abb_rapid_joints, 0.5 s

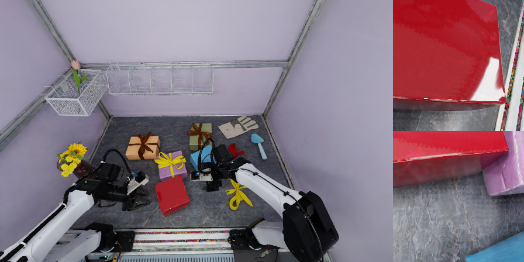R joints 28 79 48 -35 -28 -68, 228 -92 93, 9 58 -81, 97 13 21, 78. L joints -8 57 32 -52 51 43, 142 149 109, 2 -78 -62, -85 -34 40, 44. Camera -52 -64 791, 64 0 -77, -1 -100 -1
T_ROB_R: MoveAbsJ [28.5,79.1,48.1,-35.5,-27.7,-68.2], vmax, fine, tool0;
T_ROB_R: g_MoveTo 78.0;
T_ROB_L: MoveAbsJ [-7.8,57.0,31.8,-52.0,50.6,43.1], vmax, fine, tool0;
T_ROB_L: g_MoveTo 43.9;

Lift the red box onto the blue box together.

T_ROB_R: MoveAbsJ [36.2,77.8,44.6,-24.4,-32.2,-74.2], vmax, fine, tool0;
T_ROB_R: g_MoveTo 77.6;
T_ROB_L: g_MoveTo 44.7;
